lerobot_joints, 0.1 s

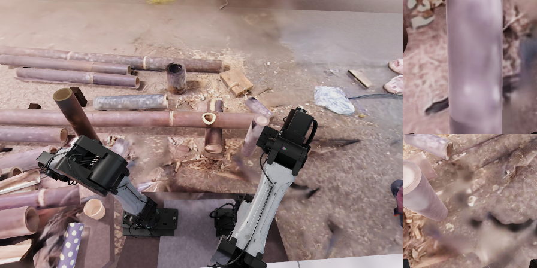R joints -28 45 60 -66 0 1, 184 -266 308, 56 -30 -77, -49 -87 -1, 94. L joints 68 96 51 -42 29 84, 182 388 76, 46 -15 -87, -31 -95 0, 86. Camera -184 -1 938, 53 -1 -85, 2 -100 3
{"right_j1.pos": -28.0, "right_j2.pos": 45.4, "right_j3.pos": 60.1, "right_j4.pos": -65.5, "right_j5.pos": 0.5, "right_j6.pos": 0.8, "right_grip.pos": 99, "left_j1.pos": 67.5, "left_j2.pos": 96.4, "left_j3.pos": 51.2, "left_j4.pos": -41.9, "left_j5.pos": 29.2, "left_j6.pos": 84.3, "left_grip.pos": 90}

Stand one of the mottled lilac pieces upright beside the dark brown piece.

{"right_j1.pos": -28.0, "right_j2.pos": 45.4, "right_j3.pos": 60.1, "right_j4.pos": -65.5, "right_j5.pos": 0.5, "right_j6.pos": 0.8, "right_grip.pos": 100, "left_j1.pos": 65.0, "left_j2.pos": 101.4, "left_j3.pos": 46.8, "left_j4.pos": -31.3, "left_j5.pos": 29.0, "left_j6.pos": 81.4, "left_grip.pos": 90}
